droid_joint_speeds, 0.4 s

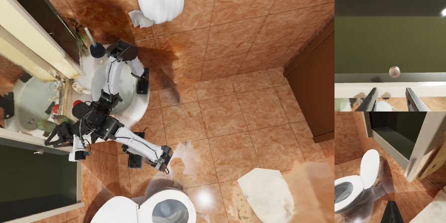R joints 63 98 52 22 -6 -3, 203 217 141, 31 85 -42, 94 -35 -2, 0. L joints -25 40 58 -25 -58 -95, 242 279 399, 83 55 -7, 7 1 100, 42. Camera -188 382 1058, 2 -35 -94, -100 -4 0

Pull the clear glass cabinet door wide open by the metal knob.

[-0.01, -0.01, 0.01, -0.02, -0.01, 0.00, 1.00, 0.00, 0.00, 0.00, 0.00, 0.00, 0.00, 0.56]
